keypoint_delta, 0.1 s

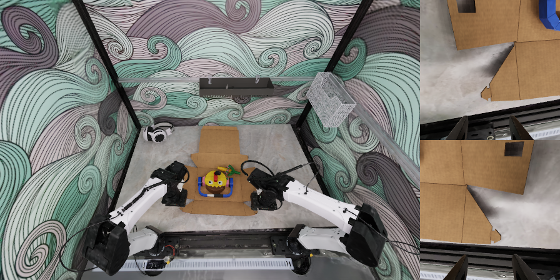R 211 797 268, -12 99 -1, 99 12 0, 46. L -149 796 283, 11 99 -4, 99 -12 -9, 42. Camera 890, -1 76 65, 100 1 0

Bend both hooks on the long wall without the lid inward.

R500506499494498501503500500 L502505500500501500500501501
